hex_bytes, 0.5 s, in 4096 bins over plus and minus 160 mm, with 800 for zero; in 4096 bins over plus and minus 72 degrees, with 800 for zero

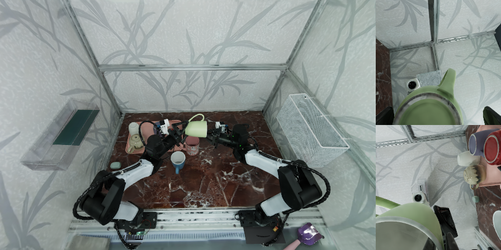R 76 643 479, -92 9 38, 3 99 -16, 9. L -8 595 480, 73 -15 67, -3 -98 -19, 89. Camera 889, 0 77 64, 100 0 0

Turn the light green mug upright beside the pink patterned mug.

8959776B866D78564CFFFBA46A05629278698B5109
